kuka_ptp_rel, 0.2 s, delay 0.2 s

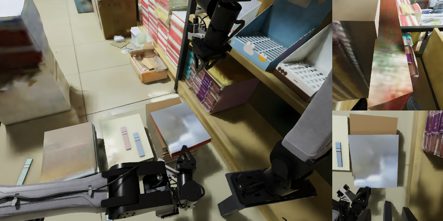R joints 16 102 84 -62 0 -1, 349 -211 453, 14 5 -99, 29 -96 -1, 37. L joints -86 194 115 80 -78 -88, 198 -160 162, 99 -16 1, -1 -3 100, 47. Camera -81 -2 761, 63 -15 -76, -15 -99 8

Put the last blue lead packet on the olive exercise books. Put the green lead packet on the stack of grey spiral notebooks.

R: GRIP(37.5)
L: PTP_REL {A1 -0.92, A2 -3.54, A3 -4.55, A4 -3.23, A5 -0.22, A6 -2.62}
L: GRIP(48.2)
